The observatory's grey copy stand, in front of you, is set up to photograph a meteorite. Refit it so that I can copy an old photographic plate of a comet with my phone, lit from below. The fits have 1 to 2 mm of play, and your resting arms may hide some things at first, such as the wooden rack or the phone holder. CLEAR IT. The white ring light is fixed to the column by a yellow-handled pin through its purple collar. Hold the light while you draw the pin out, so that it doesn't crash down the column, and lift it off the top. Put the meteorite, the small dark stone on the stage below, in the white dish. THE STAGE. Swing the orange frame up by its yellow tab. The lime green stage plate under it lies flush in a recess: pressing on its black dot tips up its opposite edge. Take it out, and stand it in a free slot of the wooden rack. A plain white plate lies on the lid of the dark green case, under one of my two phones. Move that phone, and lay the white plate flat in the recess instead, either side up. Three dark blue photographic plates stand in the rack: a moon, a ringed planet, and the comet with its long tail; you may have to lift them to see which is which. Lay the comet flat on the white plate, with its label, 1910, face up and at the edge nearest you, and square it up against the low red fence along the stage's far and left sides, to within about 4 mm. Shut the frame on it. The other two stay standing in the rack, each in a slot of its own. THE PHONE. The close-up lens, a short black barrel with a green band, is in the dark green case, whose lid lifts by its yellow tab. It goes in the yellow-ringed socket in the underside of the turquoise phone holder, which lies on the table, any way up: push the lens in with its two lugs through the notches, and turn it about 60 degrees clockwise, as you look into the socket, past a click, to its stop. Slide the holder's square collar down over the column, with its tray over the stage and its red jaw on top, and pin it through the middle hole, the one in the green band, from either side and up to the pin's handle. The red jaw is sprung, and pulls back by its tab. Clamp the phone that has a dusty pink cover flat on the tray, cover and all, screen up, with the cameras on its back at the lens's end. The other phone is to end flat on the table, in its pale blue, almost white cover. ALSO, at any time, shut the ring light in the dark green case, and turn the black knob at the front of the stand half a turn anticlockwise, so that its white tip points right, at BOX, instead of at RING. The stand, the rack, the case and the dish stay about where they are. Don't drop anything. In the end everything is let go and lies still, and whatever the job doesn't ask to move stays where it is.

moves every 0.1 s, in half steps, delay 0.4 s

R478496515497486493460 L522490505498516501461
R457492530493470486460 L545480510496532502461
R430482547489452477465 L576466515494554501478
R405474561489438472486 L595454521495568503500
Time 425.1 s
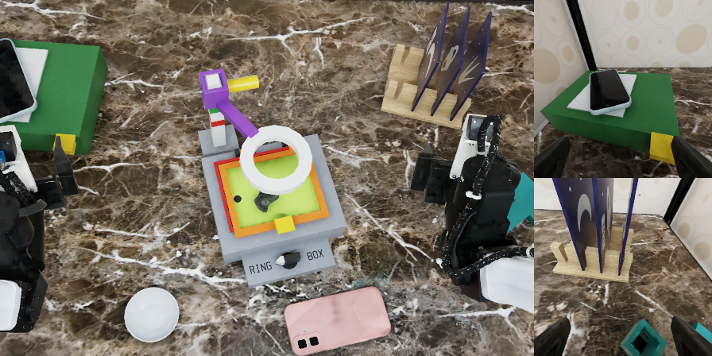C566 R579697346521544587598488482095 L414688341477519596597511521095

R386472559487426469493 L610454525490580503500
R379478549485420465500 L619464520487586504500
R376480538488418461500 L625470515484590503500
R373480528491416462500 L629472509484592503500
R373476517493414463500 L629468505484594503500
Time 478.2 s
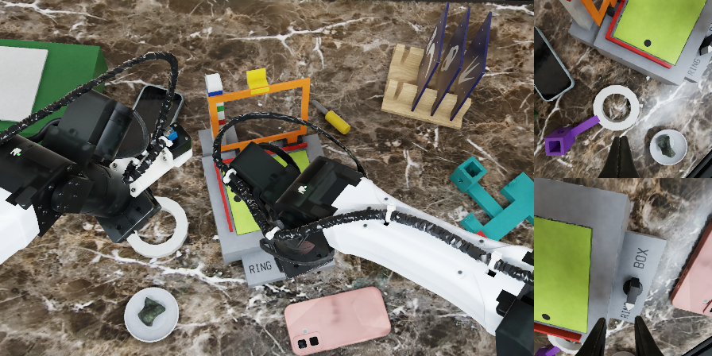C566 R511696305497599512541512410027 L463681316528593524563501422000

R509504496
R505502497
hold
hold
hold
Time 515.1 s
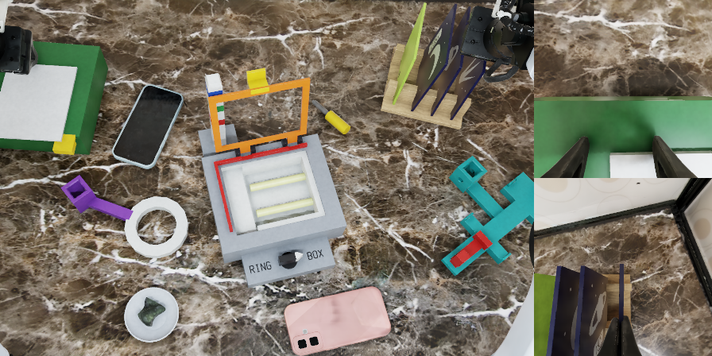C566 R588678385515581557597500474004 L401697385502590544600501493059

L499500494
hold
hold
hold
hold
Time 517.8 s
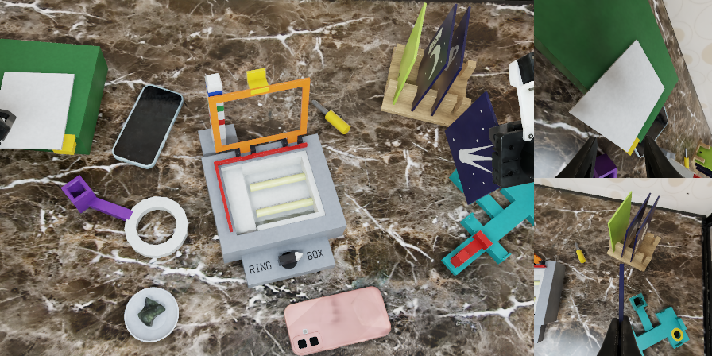C566 R575659333484571569597499524004 L408687345513575565554439558043

R473490477503488505497 L500470527547464473495
R478490482503490505497 L497462530545470478495
R479488484505492506497 L494448538542480486495
R477488484505492506497 L494442543537490493495
R481488487504492505497 L497442544530496497495
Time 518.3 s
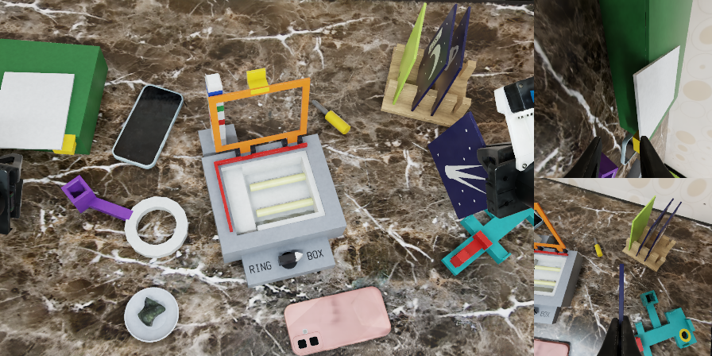C566 R570658326476568569594498534004 L410698335507564577513423563035

R487490491503496505497 L500448538526500499500
R494496496 L500456533521500499500
L502458532521502501500
L502462528518502500500
L501466524516502501500
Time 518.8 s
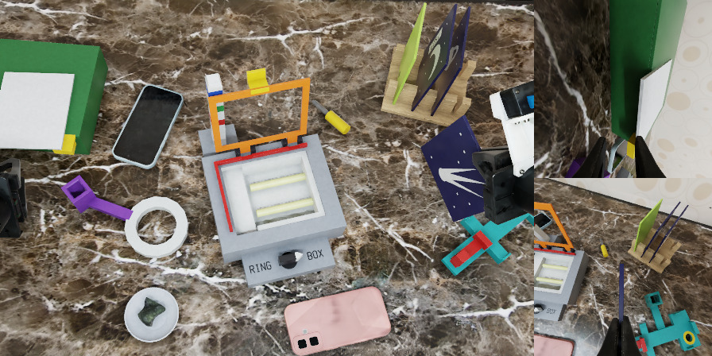C566 R567657324473567569593499538004 L409698335502556583501417556027

L499470521514502502500
L499478516510500502500
L500486509
L501494502
hold
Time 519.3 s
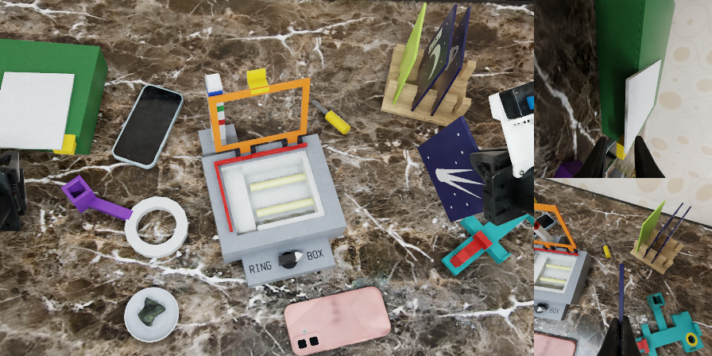C566 R567657324471567569592500538004 L409695338501551586500414551026

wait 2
L504514509
L510528522
L510536535
L504532545
L495512545507498501500
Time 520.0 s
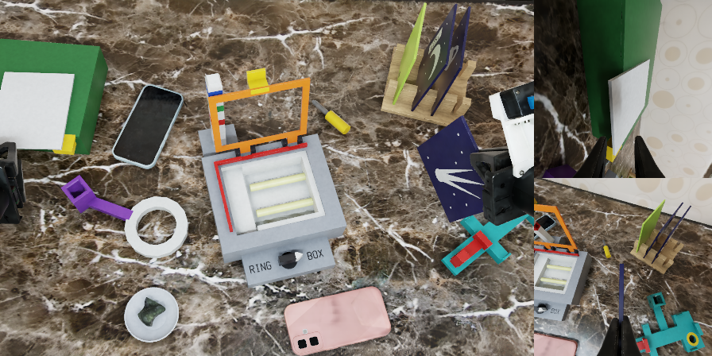C566 R567657324471567569593501538004 L410693340501547588501412547026

L493500541510498502500
L493496523508498503500
L496498511
L497498504
hold
